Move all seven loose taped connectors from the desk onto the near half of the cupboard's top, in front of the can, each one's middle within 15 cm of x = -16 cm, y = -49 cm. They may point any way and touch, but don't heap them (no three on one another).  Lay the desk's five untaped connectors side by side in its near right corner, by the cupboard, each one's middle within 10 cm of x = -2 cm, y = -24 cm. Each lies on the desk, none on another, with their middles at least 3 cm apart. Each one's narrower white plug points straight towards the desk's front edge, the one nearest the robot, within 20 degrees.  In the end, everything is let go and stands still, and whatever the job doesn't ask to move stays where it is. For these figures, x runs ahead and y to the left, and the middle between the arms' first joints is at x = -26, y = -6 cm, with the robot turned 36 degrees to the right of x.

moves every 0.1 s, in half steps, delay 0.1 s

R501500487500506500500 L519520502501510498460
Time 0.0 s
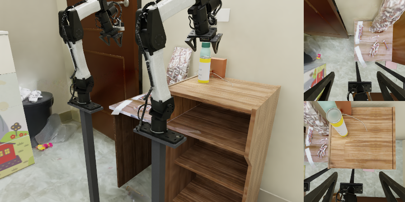C520 R560533498530588538579500438094 L446537591527590533578499438094

R503500475500510500500 L539542502503520499460
R500500465500516500500 L556558503503532497460
R500498456500518500500 L568552505508538493475
R495492452503520499500 L571542508511538490484
R494492449501522498500 L575542510512540488500
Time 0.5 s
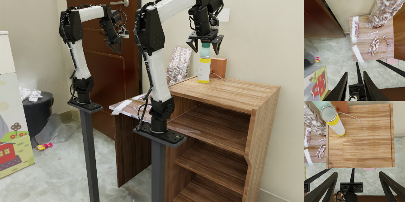C520 R561533495531588536576500435094 L452549591529592527570499429033

R493496448500522500500 L577544509510540487500
R493498448499522502500 L578548511510542487500
R494500447499522502500 L580552512508542488500
R492502446499522502500 L580554512508542488500
R489502447499522502500 L579552510508542488500
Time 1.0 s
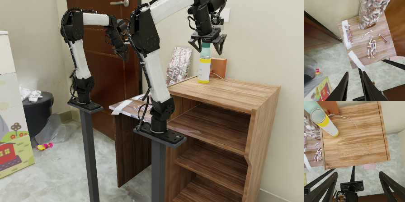C520 R562532487536587533567500426094 L463561592537590521553499415031

R488500449499522502500 L580552508508542488500
R487500450498522504500 L581552506506542487500
R488502449498522504500 L580554503506542487500
R488502449498522504500 L580554503505542489500
R488502449498522504500 L578554502505542489500
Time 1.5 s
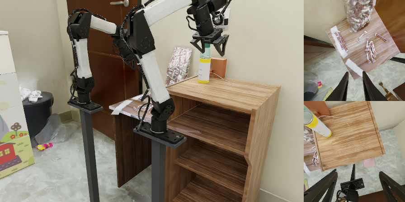C520 R563532479540587528558500418094 L475573593544589513533498405031

R487500452499520502500 L578554502504544486500
R485502451498520504500 L577556500503544488500
R484502453498520504500 L576558497501544487500
R484502453498518504500 L577556495501544487500
R485502456499518502500 L580552497502542486500
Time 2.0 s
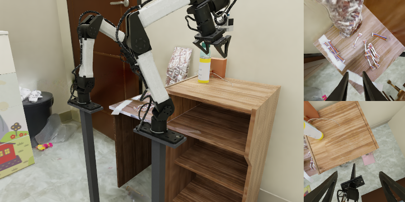C520 R564532470544587522546500411094 L487587594547588503510497401031

R485502456499518502500 L583544500503542484500
R484502458499516502500 L588538505504544482500
R484502458499516502500 L587536507504544482500
R484502458499514502500 L586538504503544484500
R485502460499514502500 L582542498500542485500
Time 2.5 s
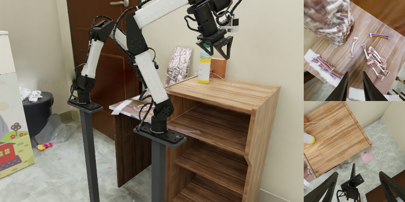C520 R565532461547587515532499405094 L498601595549587491488497401031

R482502477501508503500 L562524493499532487500
R482502481501506503500 L554522492499530488500
R483502484503506503500 L550520492499528488500
R482500481503506503500 L553524494498528490500
R483500490 L539522487494522493500
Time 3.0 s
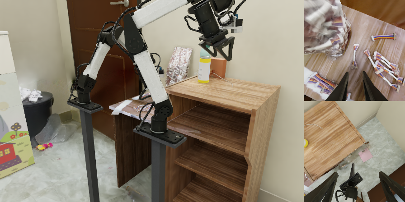C520 R565533454548587510524498403094 L508608597551585484472499404031

R483500494504502502500 L530520483494518493500
R484498497 L521516483494514495500
R485498495504502502500 L522516486494512495500
R485498495 L524516487494512495500
R486498498504502502500 L522516486494512493500
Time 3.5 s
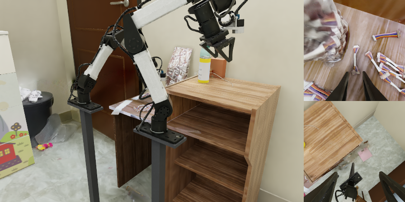C520 R565533451548587508520498402094 L510614597550584480465499406031

R486498498 L524514487496510494500
R486498498 L524514487496510494500
R486498498504502502500 L524512487496510494500
R486498502 L521508488496508494500
R487498505 L518502489496508494500
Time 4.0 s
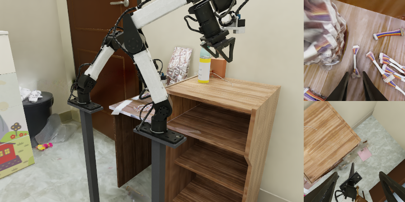C520 R565533450548587507518498402094 L511617597550584479463499407031

R487498505 L518498489494508493500
R486498507 L517498488494506495500
R489498506 L517498488494506495500
R491496505 L517498488494506495500
R494496504 L512500488495506498500
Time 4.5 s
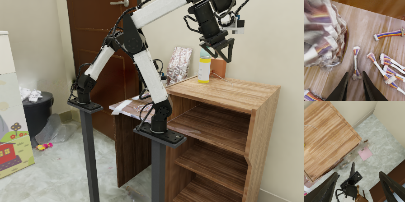C520 R564533450547588508518499402094 L512617597551583479462499407031

R496496500 L506500487496504498500
L501500492
L498500495
L497502497
L496502498
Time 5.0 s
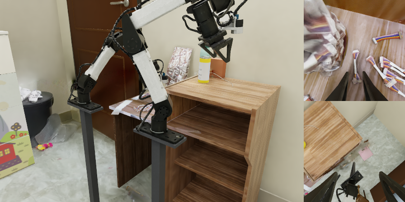C520 R563533450547588509518500402094 L514617596552582477460499408031

L496502498
L496502498
L496502498
L496502498
L496502498
L496502498
L496502498
L496502498
L496502498
L496502498
L496502498
L496502498
L496502498
L501514498499496502500
L505528498499492502500
L507526499500492500500
L508524501500492500500
L508524510503494499500
L510528516503494497500
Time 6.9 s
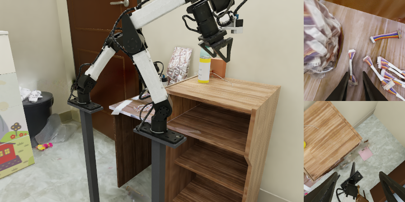C520 R563533450547588509518500402094 L513620593551582475461496408031

L509532515503494497500
L508532512503494499500
L508524512503494499500
L509518513503494497500
L509518513505494498500
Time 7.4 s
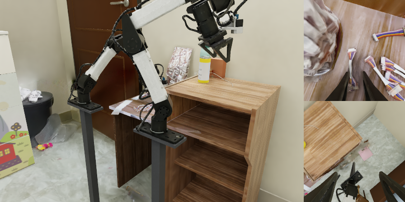C520 R563533450547588509518500402094 L513624593551582475461496408031

L508518512503496497500
L508520512
L506518511
L508516512
L508514512505496498500
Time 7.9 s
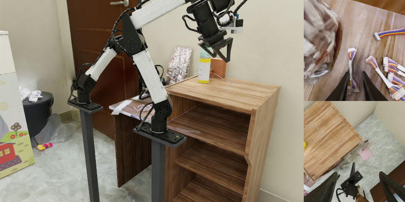C520 R563533450547588509518500402094 L513626593551582475461496408031

L508514512503496497500
L508514512
L506516511
L506514511
L506510511
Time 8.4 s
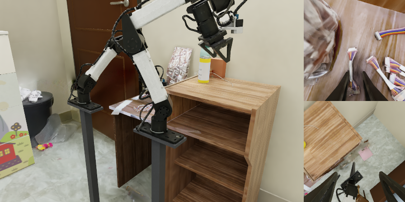C520 R563533450547588509518500402094 L513627593551582475461496408031

L506508511
L506510511
L506510511
L504508511
L501508507
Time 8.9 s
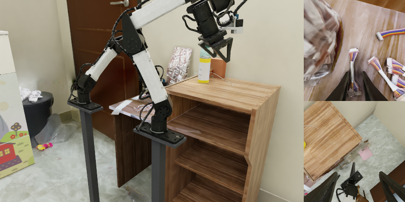C520 R563533450547588509518500402094 L514627594552582476461498408031

L498508504
L497508503
L495508502
L496508500
L496508500500498504495
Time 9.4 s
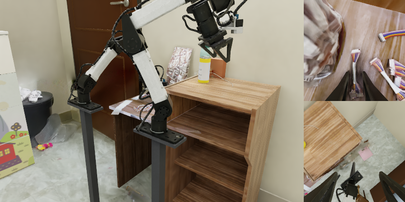C520 R563533450547588509518500402094 L515627595554581477462499407031

L496508500500498504495
L494506499500498504492
L494506499500500504492
L493506497498500504492
L492506494498500505492
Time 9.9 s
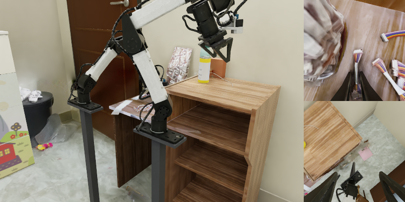C520 R563533450547588509518500402094 L516627596554581479463501407020

L492506494498500505492
L492506494498500505494
L493506492496500505495
L493506492496500505495
L493506492496500505495
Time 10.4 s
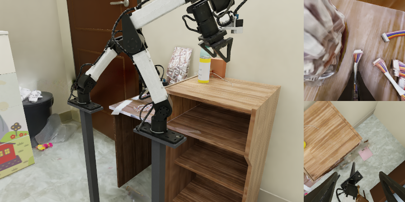C520 R563533450547588509518500402094 L516627596554581480463501407007

L491506491496500505495
L491506491496500505495
L491506491496500505495
L493484492496500505506
L491464491496500505500
L491450491496500505500
L493438492
L496438494
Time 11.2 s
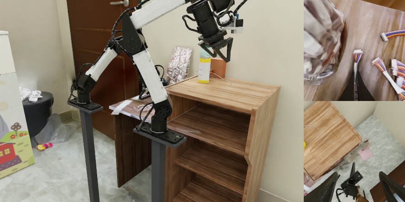C520 R563533450547588509518500402094 L515627595552582478464499407006

L503440499
L509440504505502494500
L512438508506502492500
L514438508506502492500
L516438509507502490500
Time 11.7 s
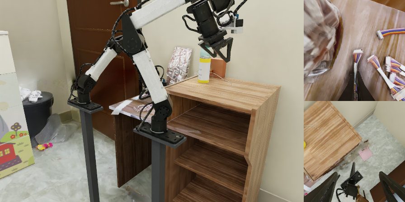C520 R563533450547588509518500402094 L512627594549584476464494407006

L518440513508502488500
L526444516509502484500
L526454516509502484500
L520472514508502488500
L516488507504502491500
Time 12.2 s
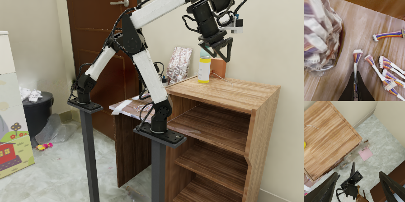C520 R563533450547588509518500402094 L513620594550584477464496407006

L511496505501502494500
L510498502
L510498502
L506502501
L504504500
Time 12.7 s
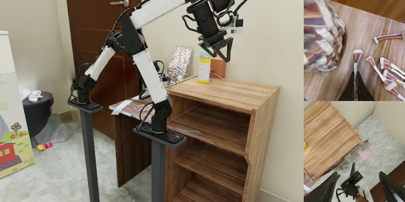C520 R563533450547588509518500402094 L514619595551583478464497407006

L503504499
L500506500
L498508499
L496508498
L496508498
L496508498
L496508498
L496508498
L496508498
L499490478497492503500
L503472455494484504500
L505456436491476505500
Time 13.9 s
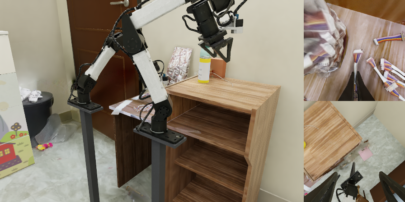C520 R563533450547588509518500402094 L515619594553582478464497407006

L510432425491470505500
L516414437495464502500
L513414447495460502500
L506426448492458503500
L502436446490456507500
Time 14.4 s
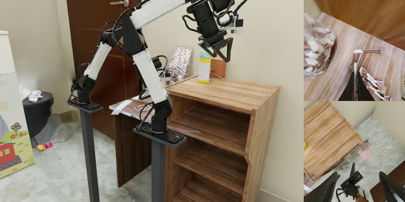C520 R563533450547588509518500402094 L517608579554581478475490404006

L499440445490456507500
L501436445491456505500
L500432447492458503500
L501432450495458502500
L499434449495458502500
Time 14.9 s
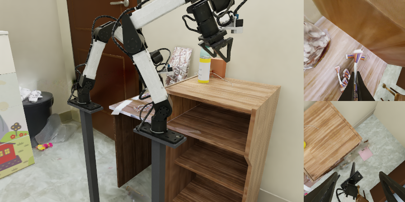C520 R563533450547588509518500402094 L519597566555581481493482402006

L494436447494458504500
L489438447492458503500
L484440449492458503500
L479444449491458505500
L477446450493458506500
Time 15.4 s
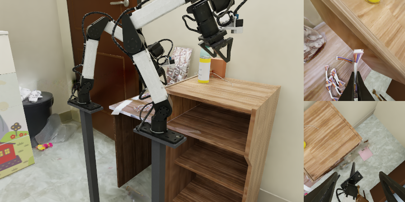C520 R563533450547588509518500402094 L521585552559579486508477403006

L477446450493460506500
L477446450493460506500
L487446452494460504500
L500442452496462500500
L519440454495462496500
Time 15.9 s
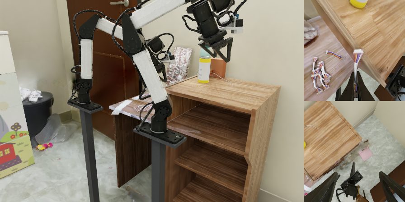C520 R563533450547588509518500402094 L520577538558581489522471407006

L529438456494462493500
L540448461494462493500
L546460462494462495500
L553482465493462497500
L555496466494464499500
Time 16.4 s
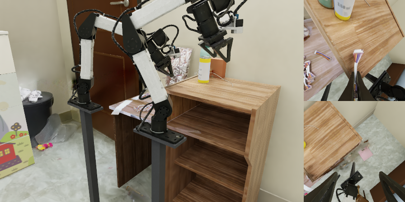C520 R563533450547588509518500402094 L528567524563577491531464412006

L559500467494466499500
L562494469495466496500
L565492468494468493500
L565492468494468493500
L567492469494468493500
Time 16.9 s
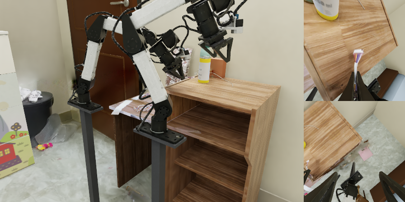C520 R563533450547588509518500402094 L540567512564576492540458418006

L567494469494468493500
L565494468496468494500
L563496467496468494500
L563498467496470494500
L561500468495470496500
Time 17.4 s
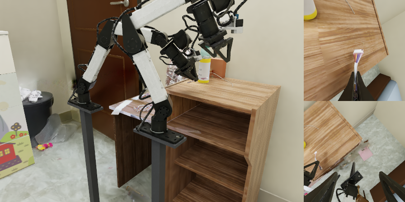C520 R563533450547588509518500402094 L555566501568573493545451425006

L561504468495470496500
L557508471497470497500
L535512485501472498500
L521532498502476501500
L509544509504478502500
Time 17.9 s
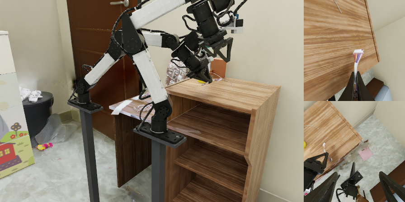C520 R563533450547588509518500402094 L567565491572570494549445432006

L513544510504480500500
L513540510505482498500
L514542508505484498500
L511540509504484495500
L509538509504486495500
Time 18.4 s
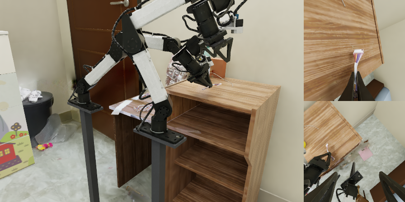C520 R563533450547588509518500402094 L567570491570571496552445434006

L508530510506486496500
L508516510505486494500
L511514509504486491500
L509518509506486492500
L507516510505486494500
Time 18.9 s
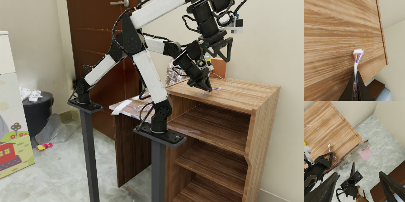C520 R563533450547588509518500402094 L567576491569572497553446434006

L508508510506486492500
L508504510506486492500
L506508511505486494500
L506504511505486494500
L506504511505486494500
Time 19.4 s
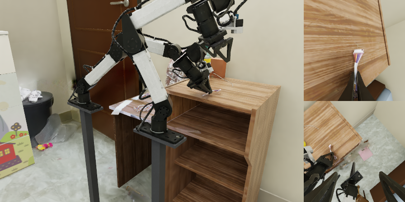C520 R563533450547588509518500402094 L568577491570572497553446435006

L506504511505488494500
L506504511505488494500
L504502511504488495500
L502500510503490497500
L500500509503494499500
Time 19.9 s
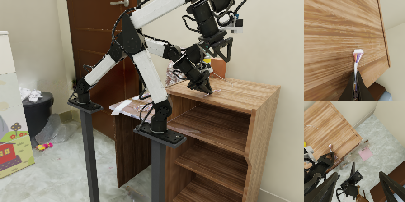C520 R563533450547588509518500402094 L568578491571570500554445436006

L500500509
L499500506
L500500504
L498500504
L498502504
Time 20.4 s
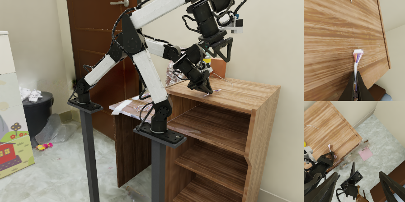C520 R563533450547588509518500402094 L569578492572570502555445437006

hold
hold
L497502501502500501515
L497502501502500501515
L499500502500500500510
L495502502
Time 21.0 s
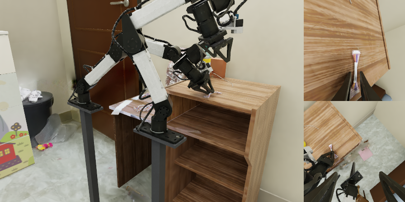C520 R563533450547588509518500402094 L569577492572569502554445437020

L495502502
L495502502
L475484502
L453464501
L434450505503502503500
L429436507
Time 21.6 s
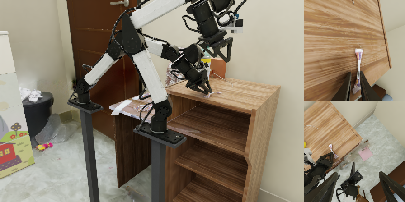C520 R563533450547588509518500402094 L565577493571570503556447436020

L432434520503504499500
L438436535503506497500
L443442549505506498500
L447450555508508497500
L451456564508510497500
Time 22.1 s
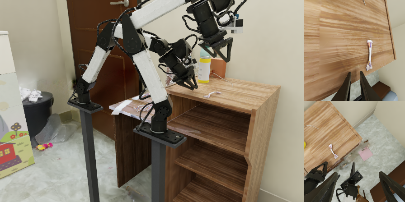C520 R563533450547588509518500402094 L550574498566575505558453433020

L452458566508512497500
L455454561508514497500
L456452554506516496500
L455454550506516496500
L452460553505516498500
